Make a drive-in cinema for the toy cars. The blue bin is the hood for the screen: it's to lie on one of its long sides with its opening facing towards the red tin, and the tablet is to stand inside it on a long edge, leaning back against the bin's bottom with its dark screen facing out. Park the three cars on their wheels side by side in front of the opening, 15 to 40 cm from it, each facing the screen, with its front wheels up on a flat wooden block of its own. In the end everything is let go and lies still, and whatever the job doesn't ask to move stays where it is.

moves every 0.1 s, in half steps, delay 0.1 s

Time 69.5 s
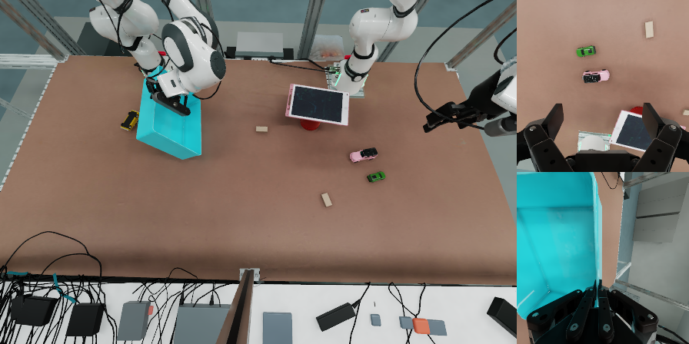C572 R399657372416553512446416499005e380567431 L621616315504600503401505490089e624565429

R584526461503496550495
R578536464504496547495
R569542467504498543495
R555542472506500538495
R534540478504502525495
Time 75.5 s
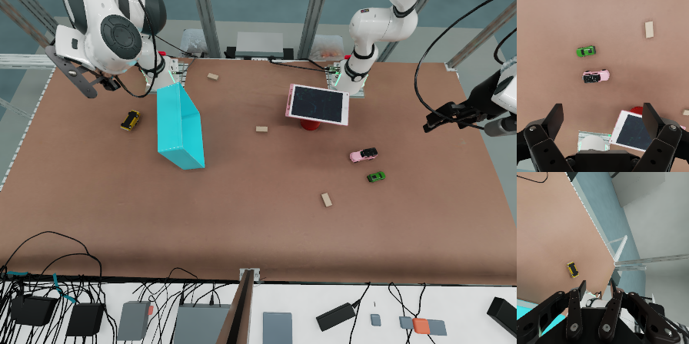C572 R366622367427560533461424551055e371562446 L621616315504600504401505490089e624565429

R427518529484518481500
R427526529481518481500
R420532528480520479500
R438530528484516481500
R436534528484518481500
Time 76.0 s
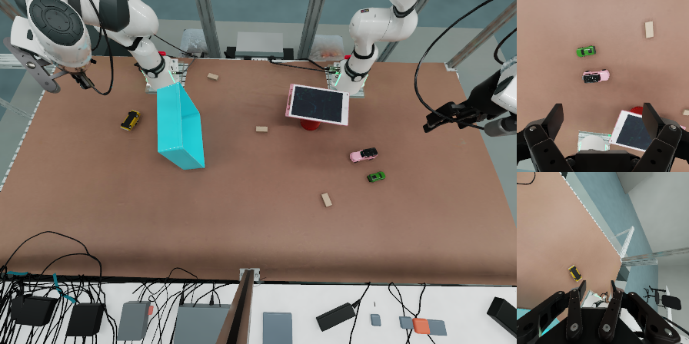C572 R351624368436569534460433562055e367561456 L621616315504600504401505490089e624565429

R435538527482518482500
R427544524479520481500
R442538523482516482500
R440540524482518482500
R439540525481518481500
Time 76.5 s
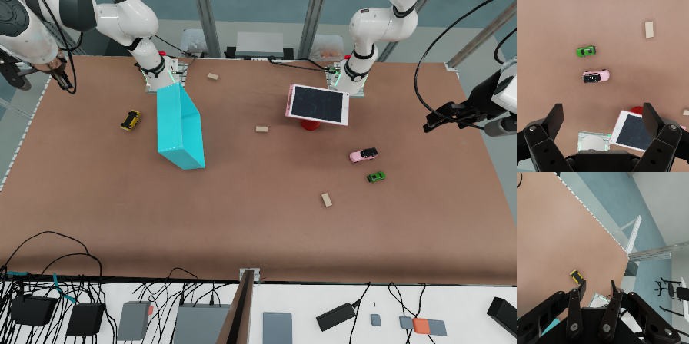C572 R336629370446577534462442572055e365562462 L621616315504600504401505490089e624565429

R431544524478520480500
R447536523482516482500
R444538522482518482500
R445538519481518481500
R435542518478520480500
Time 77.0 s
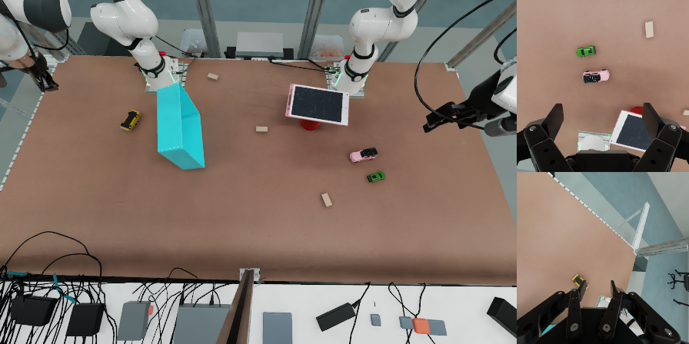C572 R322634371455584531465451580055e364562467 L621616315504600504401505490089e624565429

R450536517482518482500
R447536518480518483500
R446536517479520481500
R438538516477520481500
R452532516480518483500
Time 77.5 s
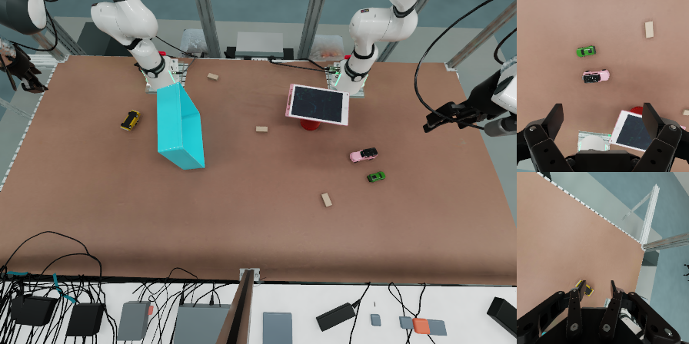C572 R308640373465590527469462587055e362562468 L621616315504600504401505490089e624565429

R449532515480518483500
R447534511479520481500
R437538510478522480500
R450532508483518484500
R445536506483520484500
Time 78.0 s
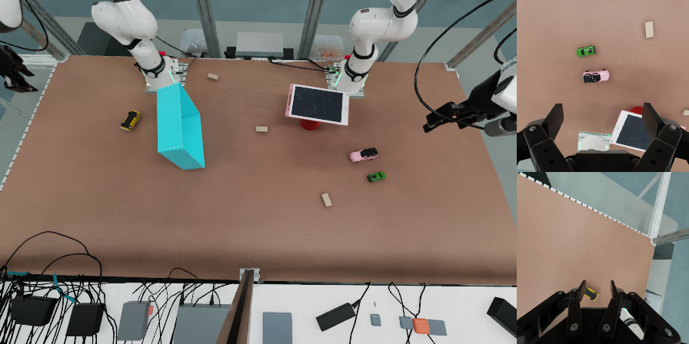C572 R295645376476595520475474593055e361562469 L621616315504600504401505490089e624565429

R442540501482520482500
R431544497481522481500
R443536498485518483500
R437532496485520483500
R437528492483520484500
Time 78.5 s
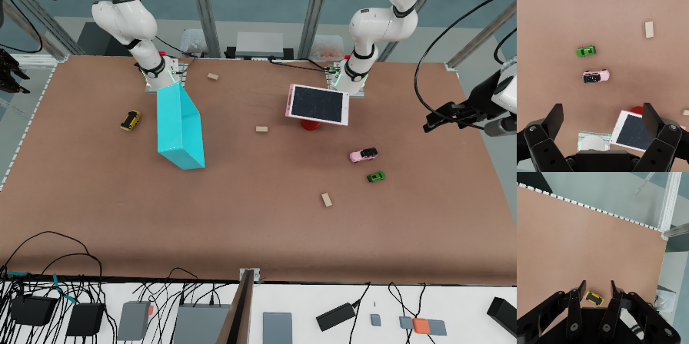C572 R282651378486598513482484597055e358562466 L621616315504600504401505490089e624565429

R435524491484520486500
R438522494486520487500
R453518492490516489500
R463514490490514489500
R469512487489514492500
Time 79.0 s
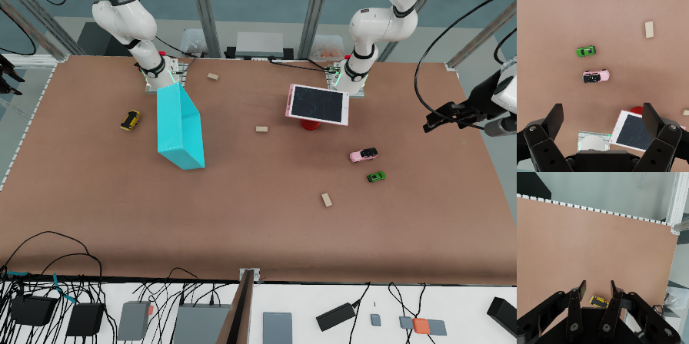C572 R271655379493600507489492599055e354562461 L621616315504600504401505490089e624565429

R472510490489512492500
R473508491489512492500
R476508492492512493500
R476508492492510493500
R478508491492510493500
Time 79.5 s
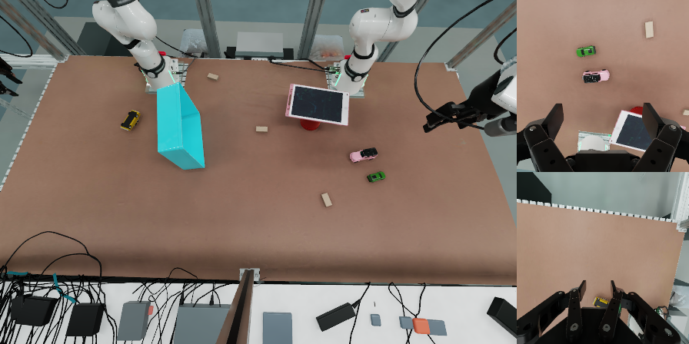C572 R267657379497600504493496600055e353562458 L621616315504600504401505490089e624565429

R478508491492510493500
R482506491493510495500
R486504491494508496500
R493502490494508496500
R495502491495508496500
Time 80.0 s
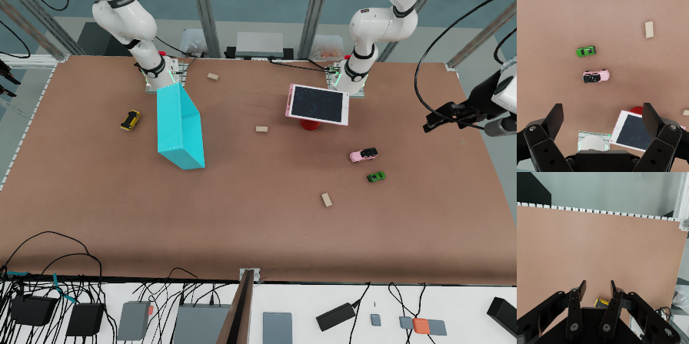C572 R264658379498600503495497600055e351562455 L621616315504600504401505490089e624565429

R496502493495508496500
R496502493495508496500
R495502496496506497500
R495502496
R498500496
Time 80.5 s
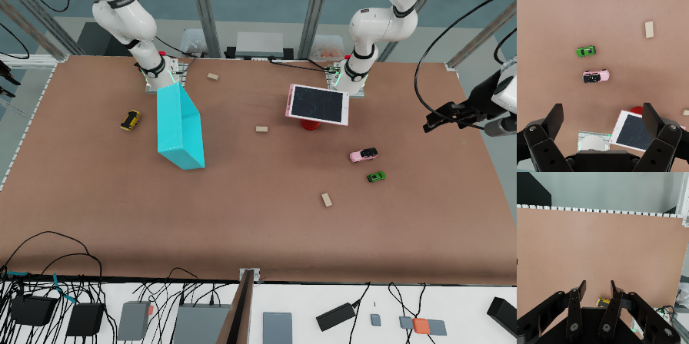C572 R264658378500600501498499600055e351562455 L621616315504600504401505490089e624565429

hold
R504498498
R504498498
hold
hold
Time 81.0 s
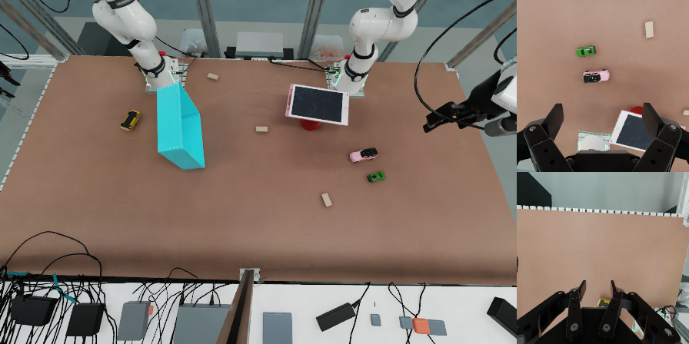C572 R264658377500600501498499600055e351562454 L621616315504600504401505490089e624565429

hold
L498504501e499500498
L494516501505494502500e500502491
L486532503511486503500e499506480
L474556507517478507500e497510468
L461576511524470508500e497516454
L448594518531462509500e495522442
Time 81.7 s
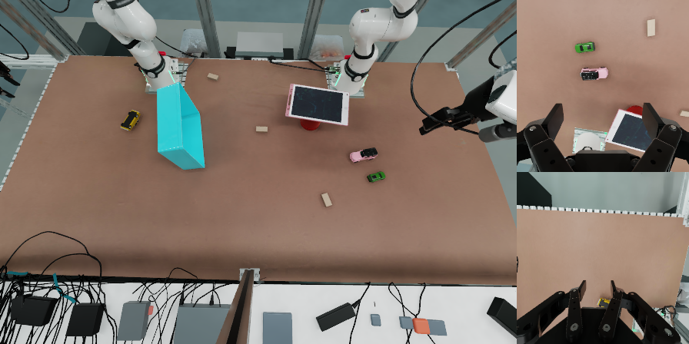C572 R264658377500600501498499600055e351562454 L620620315503600508401505484089e624566427

L440608524539454509500e494528431
L434616529544450507500e492534423
L429622537549444504500e491542417
L425622543556442500500e491548412
L422622549561440496500e489556409
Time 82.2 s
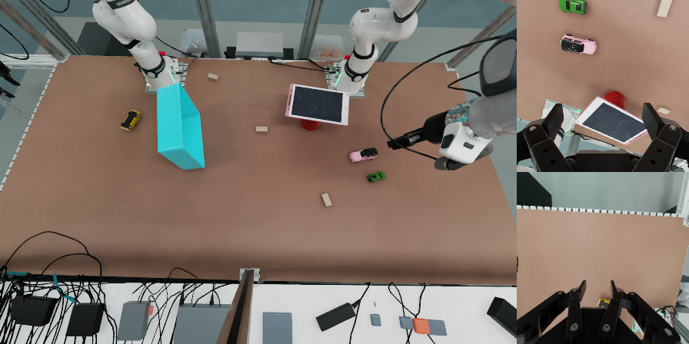C572 R264658377500600501498499600055e351562454 L609642321494594532410509457089e623571415

L422618554565438491500e489564404
L420612555569438485500e487572405
L420606559570440480500e487578405
L421598561573444476500e486584408
L425590563575448471500e485588413
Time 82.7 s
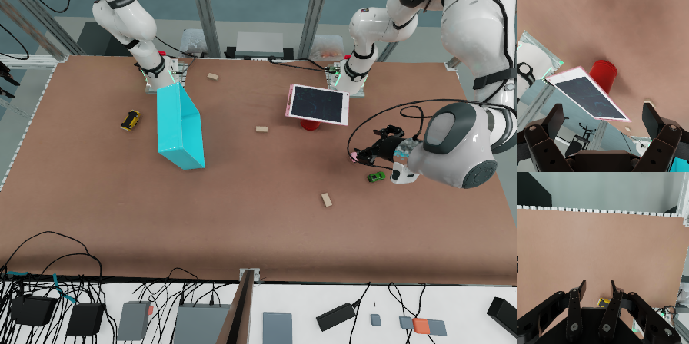C572 R264658377500600501498499600055e351562454 L595666333482574564435540435089e621582400

L427580564576452468500e486592420
L431572563577458465500e486594424
L436562560576464463500e487594430
L441554555573468462500e487594439
L445546551569474464500e488592446
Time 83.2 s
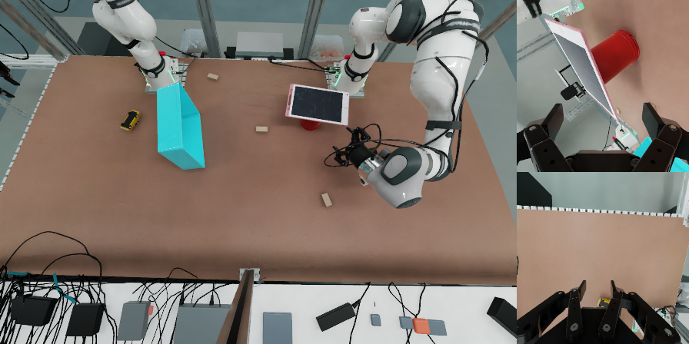C572 R264658377500600500498500600055e351562454 L582682347472542586466580450089e618597386

L451538545565478464500e490586454
L458530540561484466500e489582461
L463522533554488470500e490574467
L469516527547490474500e491566473
L474512520541494479500e493556479
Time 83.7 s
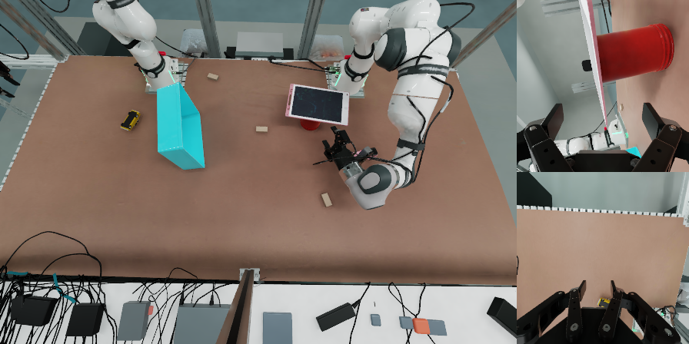C572 R264658377500600500498500600055e351562454 L574691357467513594490598483089e616611379

L480504513532496484500e494544485
L485498506523496488500e496532488
L488494499514498493500e497518495
L493490495507498496500
L492486493
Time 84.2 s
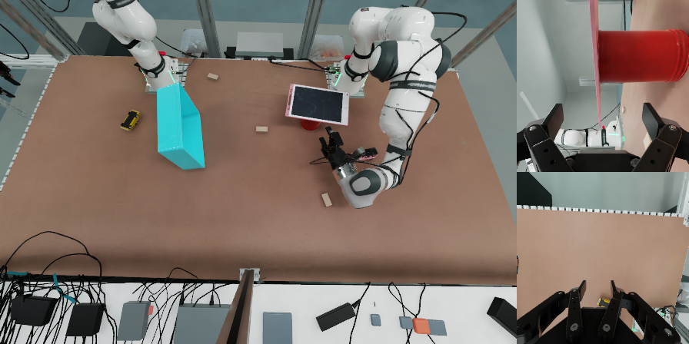C572 R264658378500600500498500600055e351562454 L572694361466501594500600499089e616618376

L492486493
L493486495
L494490496
L497496499
hold
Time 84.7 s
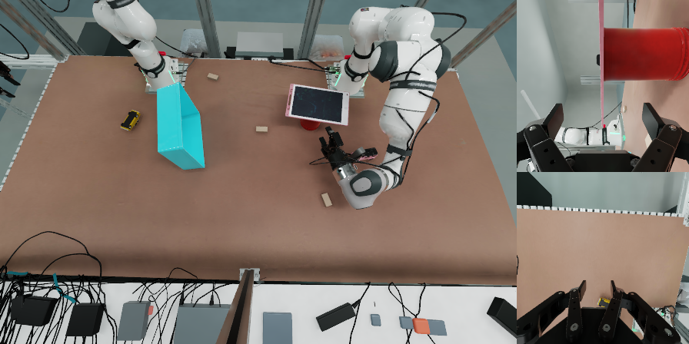C572 R264658378500600500498500600055e351562454 L571693360466500594500600500089e616618376

hold
hold
L495504516500500500462
L490504532500500500462
L484504551500500500462
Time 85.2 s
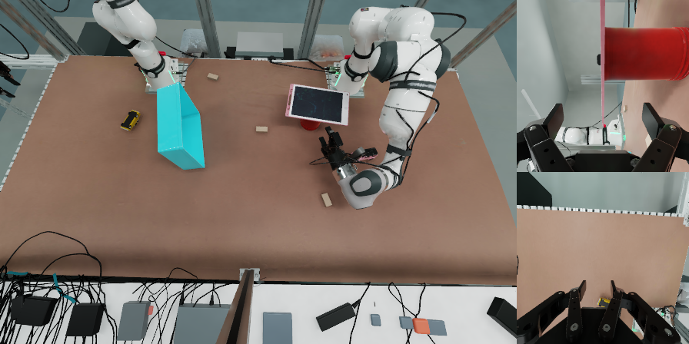C572 R264658378500600500498500600055e351562454 L571693360466500594500600501081e615618376

L479502565500500500478
L484500556498498501495
L485494555494496501500
L490490550492496502500
L492490549492496502500
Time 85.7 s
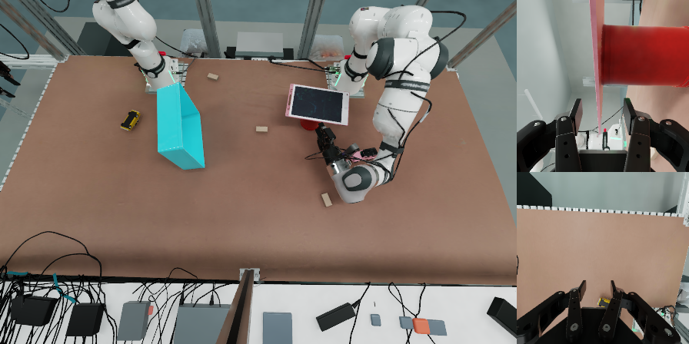C572 R264658378500600500498500600055e351562454 L567694367467496594501600504051e613616377

L493490544492496502500
L494492541492496502500
L493494539492496502500
L495494539492498502500
L494494537492498502500
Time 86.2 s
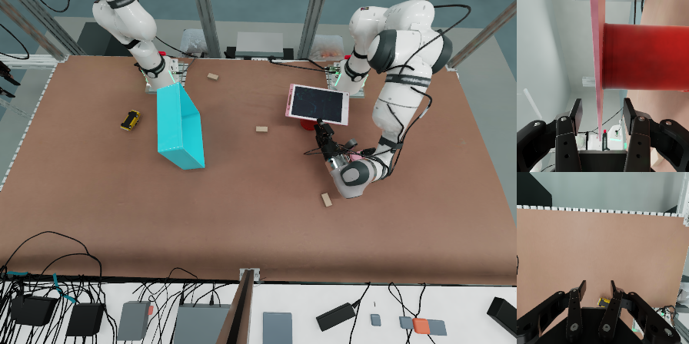C572 R264658378500600500498500600055e351562454 L566694372467496594501600504051e612612379

L494494537490498503500
L495494534490498503500
L499494528490496503500
L500494522492496502500
L501494520493496504500
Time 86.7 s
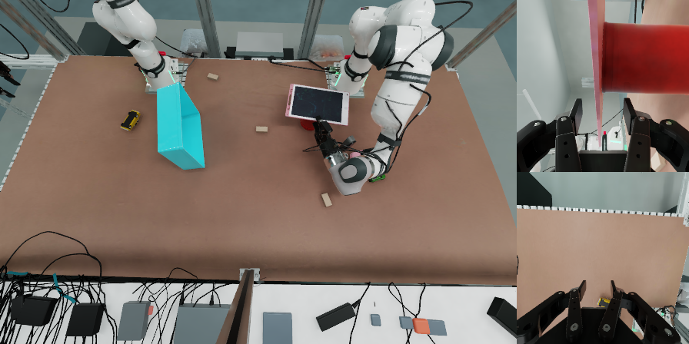C572 R264658378500600500498500600055e351562454 L565694375467497594502600504051e611610380

L502496517493498504500
L502496517493498504500
L502494517494498501500
L504494516
L503496514
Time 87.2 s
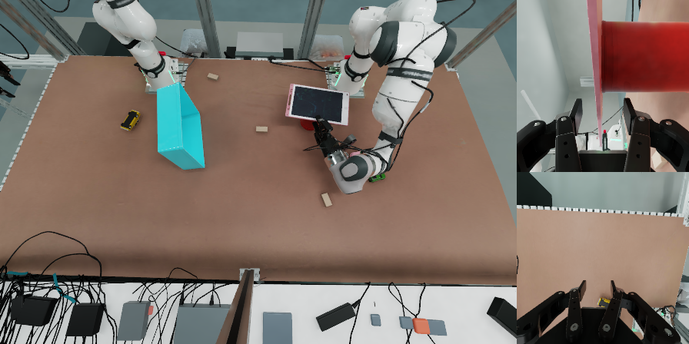C572 R264658378500600500498500600055e351562454 L565693375465499594500600501051e611607381

L504500512
L503504505
L503506501
L503506496
L503504496
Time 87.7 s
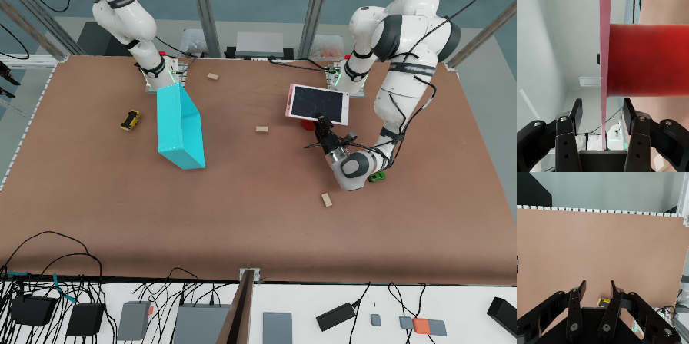C572 R264658378500600500498500600055e351562454 L565692378465500594500600501051e612605382

L502504495
L502504495
L502504495
L502504495
L502504495
L502504495
L503504496
L503504496
L502504499
hold
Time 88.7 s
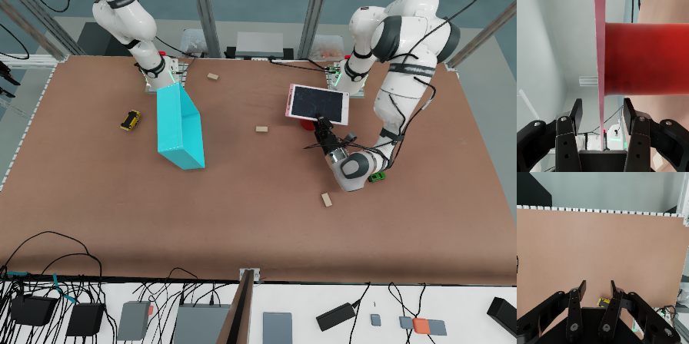C572 R264658378500600500498500600055e351562454 L565693377465500594500600500051e612605382

hold
L501496502
L501494502
L501494502
L501496502
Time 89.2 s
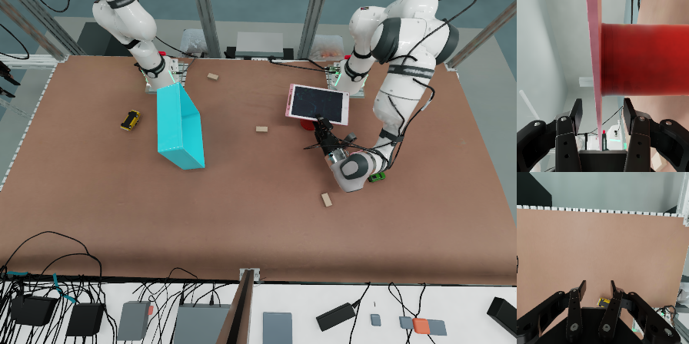C572 R264658378500600500498500600055e351562454 L565693377465500594500600501051e612606382

hold
hold
hold
L501498502500500500460
L500498500500500500460
L498498501500500500460
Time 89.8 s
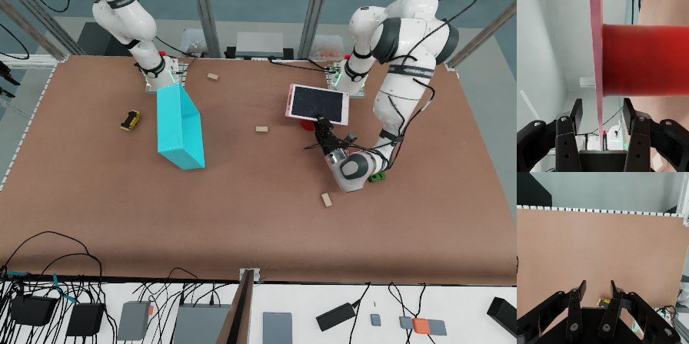C572 R264658378500600500498500600055e351562454 L565693377466499594500600501042e612606382

L498498501500500500466
L498498501500500500483
L498500501498500501490
L498504501497498499494
L498502501498498501494
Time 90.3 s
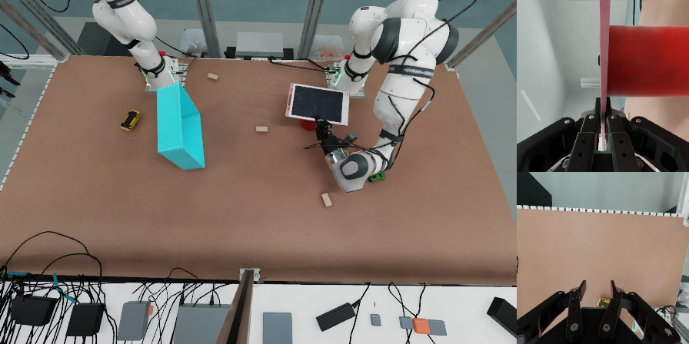C572 R264658378500600500498500600055e351562454 L565693377466499594500600501007e612605382

L498502501498498501494
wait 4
L498480501
L498456501
L479416498488500508494
L461378498479502515494
L438352498469506523494
L424340501463506528494
L416346503460506532494
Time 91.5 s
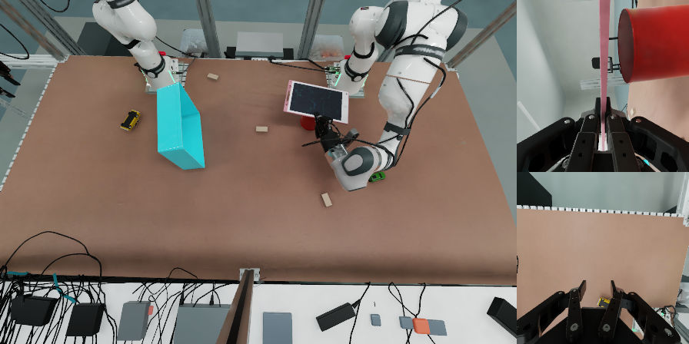C572 R264658378500600500498500600055e351562454 L560680374468508594492599489007e611597387

L415360505460506532494
L416374503463508533494
L415386501464508534494
L415394496465510536494
L414398490466512538494
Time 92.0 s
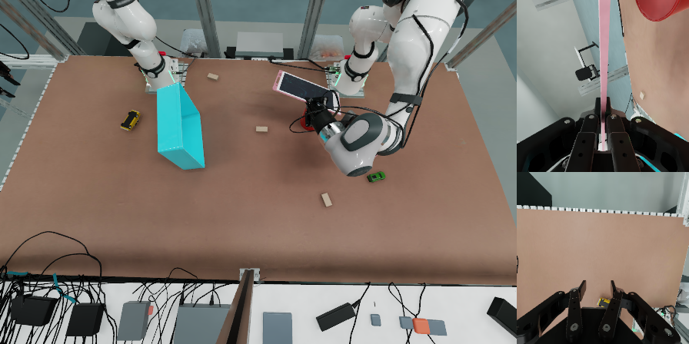C572 R264658378500600500498500600055e351562454 L545657373471530591472588462007e610582401

L412404487467514537494
L411410485467514537494
L409422486467516537494
L408430487467516537494
L409442489467518537494
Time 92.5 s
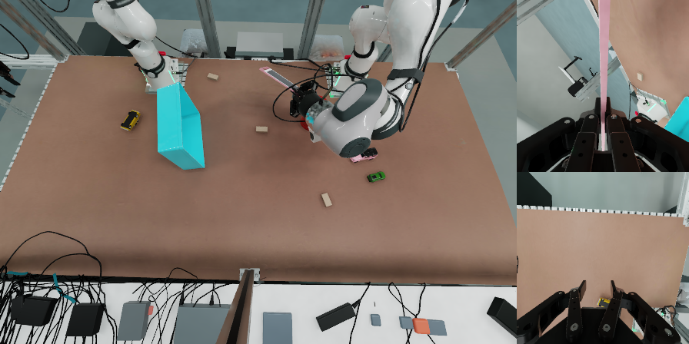C572 R264658378500600500498500600055e351562454 L529643371472546584450568446007e607578407

L410452490467520537494
L410468492467520537494
L413480493466522535494
L414496495466522535494
L417506496465524533494
